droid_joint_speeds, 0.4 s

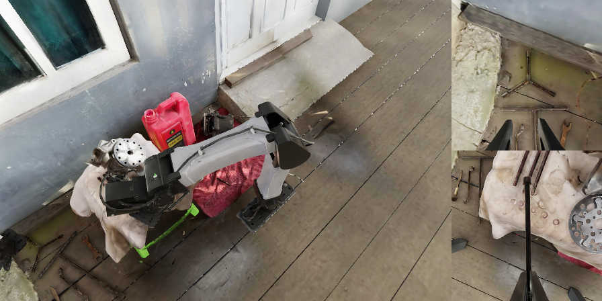R joints 65 89 76 -57 15 40, 177 0 373, 35 19 -92, 40 -92 -3, 5. L joints 11 120 66 -7 -4 -8, 449 408 181, 45 17 -88, 34 -94 -1, 29. Camera -120 -17 1014, 39 -34 -85, -66 -75 -1

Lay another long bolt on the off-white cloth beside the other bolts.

[0.15, 0.51, 0.59, -0.19, 0.15, 0.37, 1.00, 0.00, 0.00, 0.00, 0.00, 0.00, 0.00, 0.67]
